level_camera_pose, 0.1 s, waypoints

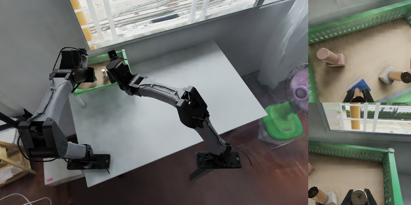R -199 728 591, -39 41 82, 90 0 43, 15. L -321 733 551, 4 77 64, 100 -2 -4, 14. Camera 937, -1 88 47, 100 1 0
R450682398461541582590500543015 L420683388504577564600498496014

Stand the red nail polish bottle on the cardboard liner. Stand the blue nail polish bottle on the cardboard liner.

R448688397458542580588499547000 L418687389501577564600499499000
